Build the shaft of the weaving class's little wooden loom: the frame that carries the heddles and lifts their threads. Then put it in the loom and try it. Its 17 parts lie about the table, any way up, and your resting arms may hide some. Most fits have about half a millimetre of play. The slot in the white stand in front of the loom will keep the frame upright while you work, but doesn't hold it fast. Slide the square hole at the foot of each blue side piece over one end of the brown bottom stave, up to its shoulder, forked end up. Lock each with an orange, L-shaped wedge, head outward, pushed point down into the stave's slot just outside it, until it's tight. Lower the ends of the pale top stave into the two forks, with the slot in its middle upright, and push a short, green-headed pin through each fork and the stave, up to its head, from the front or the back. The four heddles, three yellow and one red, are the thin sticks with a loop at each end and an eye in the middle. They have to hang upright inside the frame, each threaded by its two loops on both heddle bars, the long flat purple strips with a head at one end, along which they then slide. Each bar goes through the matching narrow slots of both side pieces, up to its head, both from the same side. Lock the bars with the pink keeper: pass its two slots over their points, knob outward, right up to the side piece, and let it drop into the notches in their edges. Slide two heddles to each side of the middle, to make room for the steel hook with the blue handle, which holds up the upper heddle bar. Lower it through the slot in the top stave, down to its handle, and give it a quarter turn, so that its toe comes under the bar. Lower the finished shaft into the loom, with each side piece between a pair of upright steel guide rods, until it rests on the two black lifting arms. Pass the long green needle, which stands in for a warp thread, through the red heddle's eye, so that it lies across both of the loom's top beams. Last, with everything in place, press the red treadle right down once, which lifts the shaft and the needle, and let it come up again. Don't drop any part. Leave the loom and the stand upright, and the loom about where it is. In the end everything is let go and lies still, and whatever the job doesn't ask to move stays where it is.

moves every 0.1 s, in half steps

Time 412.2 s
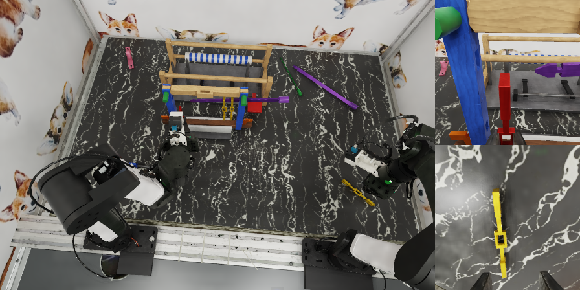C566 R612687298504600503571495570038 L475669346501510600600499499012

R484508482493500508500
R485506484495498506500
R485506484495498506500
R485506484495500506500
R485506484495500506500
R485506484495500506500
R485506484495500506500
R485508484493500508500
R486506485495500506500
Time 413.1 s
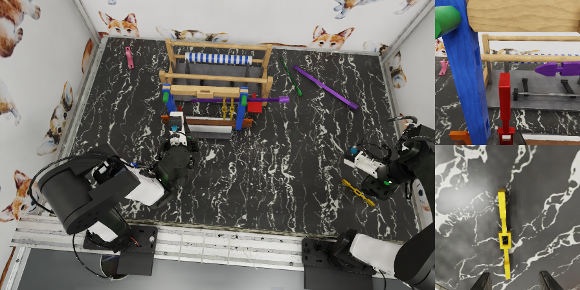C566 R611688297503600501571497570038 L475669346501510599600500499012

R490504490496500505500
R491502492
R492502493
R494502492
R494502492
R492502493
R495502494
R495502494
R495502494
R494502495
R499500498500500500500
R502500503502500499500
R505508506 L504500505500502497490
R505516509504500499500 L505500509
R503530508 L507500515502502493490
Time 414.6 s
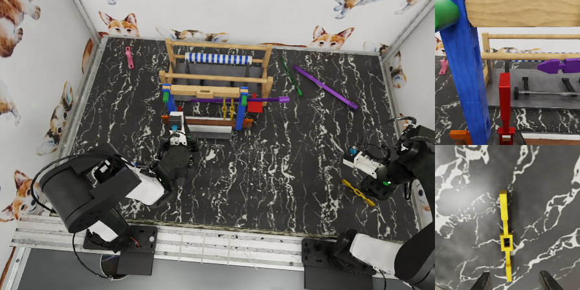C566 R610689297502600502571498570038 L475670346501511599600501498012

R501540504 L509496521503504490490
R501548504 L512492529506504488490
R503550508 L516484533508504484490
R503536510 L518480526509504483490
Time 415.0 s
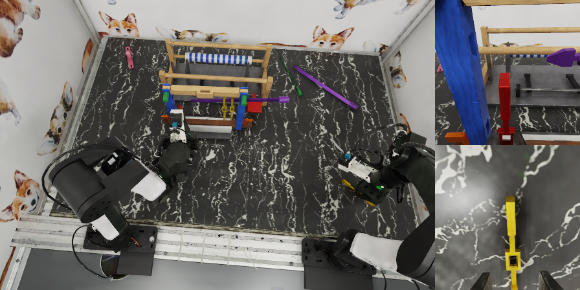C566 R610696296501600500571499570038 L475673350502513599600501498012

R502528506503502500500 L518482524507504489490
R500524503501502502500 L517484522504502495490
R497524500 L516486523
R498518497 L518484516
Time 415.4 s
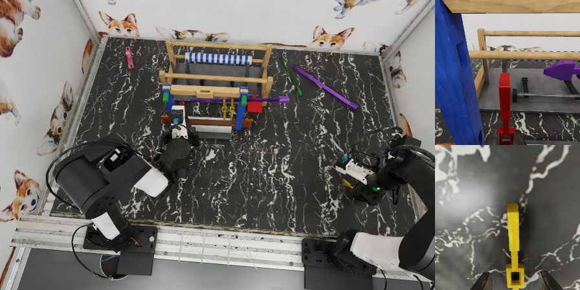C566 R610700295501600499571500570038 L476673352503512599600499497012

R498508501 L520488510502500496490
R501504504 L523484507504500495490
R500502503 L525482506504498492490
R500502503500500500494 L525482506504500492490
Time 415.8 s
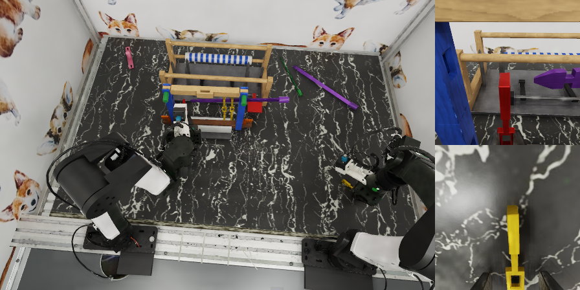C566 R610700295501600500571499570037 L478672353503512599600499497012

R498502501500500500494 L523484507505498491490
L516486508504498492490
R500502500500502500494 L512488506504498492490
R500502500500502500494 L508484504505498494490
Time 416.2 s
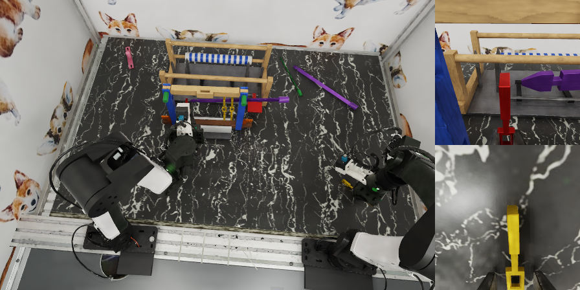C566 R610700295501600500571499570029 L479672354504512599600499496012

L508484504505498494490
L508484504505498494490
L508484504505498494490
L508484504505498494490
R500502500500502500494 L508484504505498494490
R500502500500500500494 L507486502505498494490
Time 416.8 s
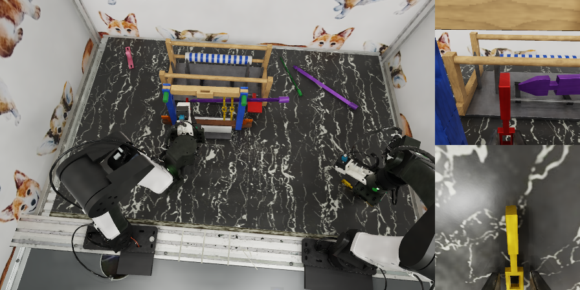C566 R610700296501600500572499570023 L480671354504511599600498497012

L504490502504498495490
L501494502
L501494502
L501494502
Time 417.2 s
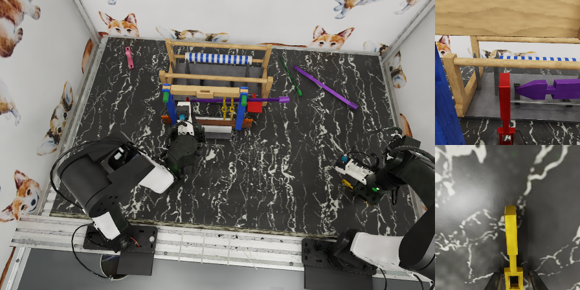C566 R610700296501600500572499570022 L480671354503510599600497497012

R499502498500500500478 L501494502
R500502500500500500478 L500496500
R500500500500500500488
R500500500500500500488
R500500500500500500488
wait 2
